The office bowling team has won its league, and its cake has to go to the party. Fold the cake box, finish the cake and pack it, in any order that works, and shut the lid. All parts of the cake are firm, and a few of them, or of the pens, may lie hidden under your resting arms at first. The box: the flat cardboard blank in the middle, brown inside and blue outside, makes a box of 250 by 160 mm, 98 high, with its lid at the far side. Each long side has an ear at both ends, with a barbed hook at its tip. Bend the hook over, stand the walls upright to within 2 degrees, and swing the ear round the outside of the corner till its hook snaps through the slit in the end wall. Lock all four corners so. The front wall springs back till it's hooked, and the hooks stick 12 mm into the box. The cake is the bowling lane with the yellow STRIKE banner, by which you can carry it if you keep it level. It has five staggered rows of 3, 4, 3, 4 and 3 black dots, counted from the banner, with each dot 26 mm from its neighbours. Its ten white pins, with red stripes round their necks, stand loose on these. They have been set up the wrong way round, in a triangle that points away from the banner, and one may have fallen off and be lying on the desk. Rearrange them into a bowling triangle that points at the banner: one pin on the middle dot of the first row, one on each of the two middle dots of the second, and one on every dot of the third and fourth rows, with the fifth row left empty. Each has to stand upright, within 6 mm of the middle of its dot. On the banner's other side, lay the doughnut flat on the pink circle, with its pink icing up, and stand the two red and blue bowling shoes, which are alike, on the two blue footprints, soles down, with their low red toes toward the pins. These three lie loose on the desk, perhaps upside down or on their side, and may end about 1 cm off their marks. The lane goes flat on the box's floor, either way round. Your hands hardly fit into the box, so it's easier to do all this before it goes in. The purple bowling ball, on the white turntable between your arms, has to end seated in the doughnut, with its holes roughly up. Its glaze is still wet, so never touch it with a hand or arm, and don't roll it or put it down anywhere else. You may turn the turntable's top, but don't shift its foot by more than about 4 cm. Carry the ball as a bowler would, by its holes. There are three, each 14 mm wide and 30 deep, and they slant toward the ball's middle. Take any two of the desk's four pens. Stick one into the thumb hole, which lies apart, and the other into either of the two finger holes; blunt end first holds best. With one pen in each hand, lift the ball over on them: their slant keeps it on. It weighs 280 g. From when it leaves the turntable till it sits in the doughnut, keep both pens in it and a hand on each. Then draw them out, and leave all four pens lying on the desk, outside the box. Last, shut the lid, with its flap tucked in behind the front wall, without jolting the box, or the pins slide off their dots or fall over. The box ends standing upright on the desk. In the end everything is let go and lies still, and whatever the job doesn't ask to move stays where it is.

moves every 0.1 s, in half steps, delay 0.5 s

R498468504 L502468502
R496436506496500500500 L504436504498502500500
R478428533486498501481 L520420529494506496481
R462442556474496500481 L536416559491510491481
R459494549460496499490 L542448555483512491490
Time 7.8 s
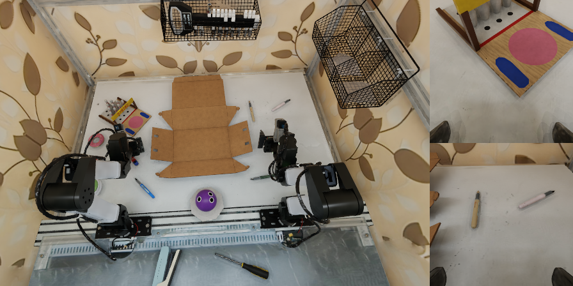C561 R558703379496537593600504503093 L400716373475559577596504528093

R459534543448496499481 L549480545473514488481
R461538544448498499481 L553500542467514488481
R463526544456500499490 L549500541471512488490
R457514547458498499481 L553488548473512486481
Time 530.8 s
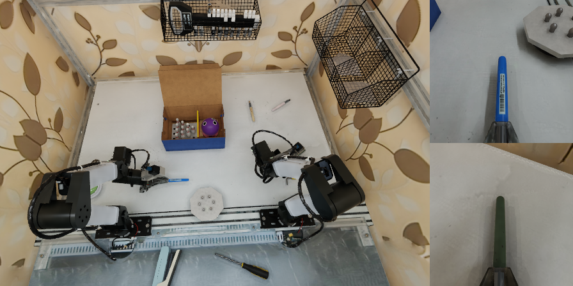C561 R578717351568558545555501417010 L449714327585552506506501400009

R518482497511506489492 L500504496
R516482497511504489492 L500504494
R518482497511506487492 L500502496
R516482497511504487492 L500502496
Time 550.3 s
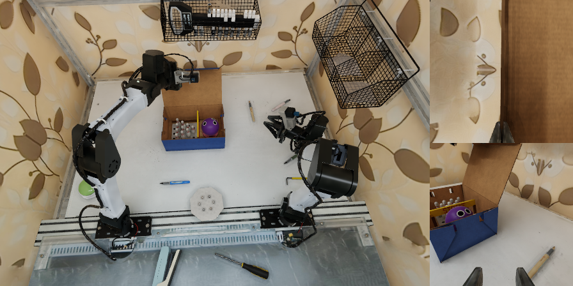C561 R548686382419512558558502581030 L466659423542545579503586450002

L503498482522502501498
L503498478532502502498
L503498482538502503498
L503498484542502503498
L503498484544502503498
L503500482544502503498
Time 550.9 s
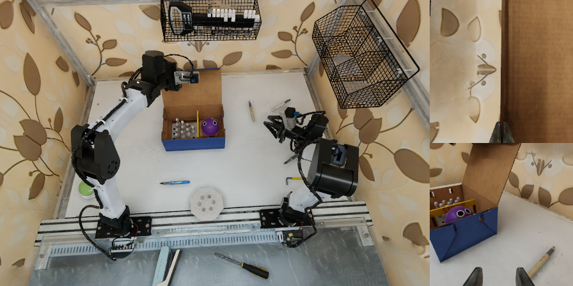C561 R548686382419512558558502581030 L466659421542543580503587451002

L503500480546502503498
L503500478544502503498
L504502476544502503498
L504502474544502503498
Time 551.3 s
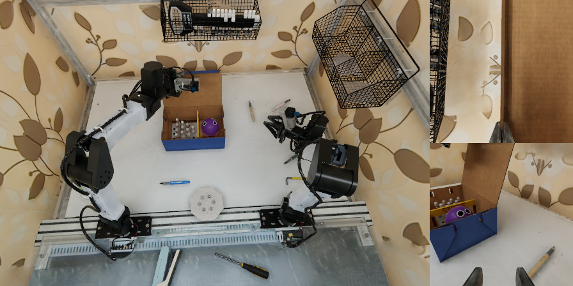C561 R548686382419512558558502581030 L466658417541530586502594466002

L504502472544500503498
L504504470542500503498
L504504470542500505498
L504506472540500505498
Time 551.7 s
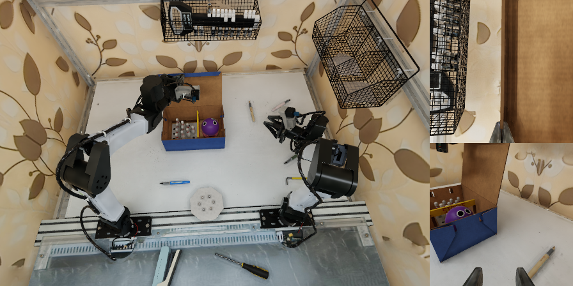C561 R548686382419512558558502581030 L466657413541513590501599486002

L506508472540502503498
L505508480532502504498
L505508478530502504498
L505510478526502504498
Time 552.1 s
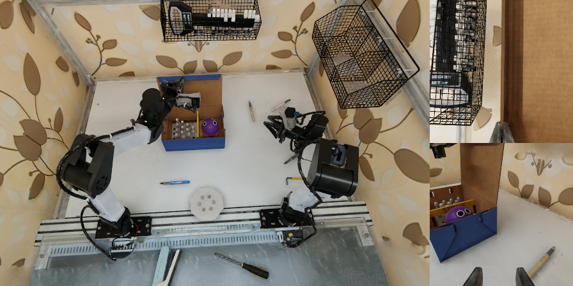C561 R548686382419512558558502581030 L466657409541497591500600504002

L506510474528502504498
L506510474528502504498
L506512472528502504498
L506510474524502504498
